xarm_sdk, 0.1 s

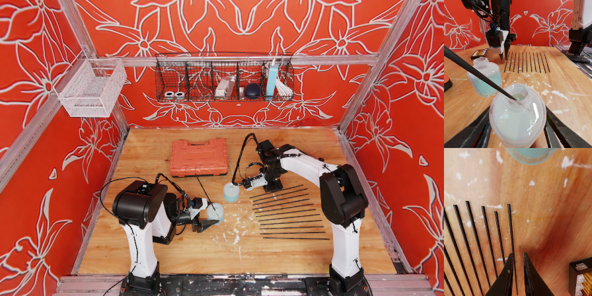R 361 -116 35, 5 7 -100, 98 21 6, 16. L 251 102 43, 21 -96 -17, -98 -22 0, 67. Camera -130 69 877, 65 0 -76, 0 -100 0
right.set_servo_cartesian([361.4, -115.8, 34.5, 176.5, -3.3, 102.3])
right.set_gripper_position(145)
left.set_servo_cartesian([250.6, 102.1, 42.7, -179.3, -80.2, -78.3])
left.set_gripper_position(618)

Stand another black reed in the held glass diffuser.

right.set_servo_cartesian([357.0, -130.6, 29.0, 179.9, -0.5, 103.6])
right.set_gripper_position(148)
left.set_servo_cartesian([250.5, 102.2, 42.8, -179.1, -80.2, -78.4])
left.set_gripper_position(544)
